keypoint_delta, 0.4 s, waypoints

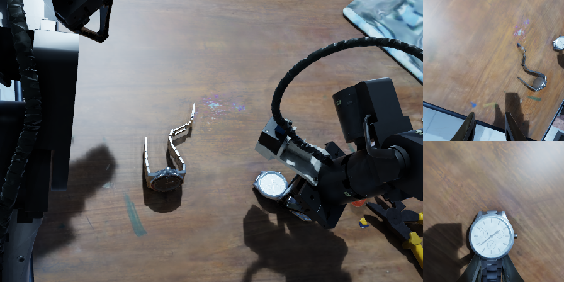R 310 680 297, -25 96 15, 53 1 85, 23. L 10 555 433, 44 90 4, 64 -28 -72, 34. Camera 698, 25 85 46, 96 -28 0

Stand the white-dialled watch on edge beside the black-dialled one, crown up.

R500481500508499513492499487 L541487478494502498506498496
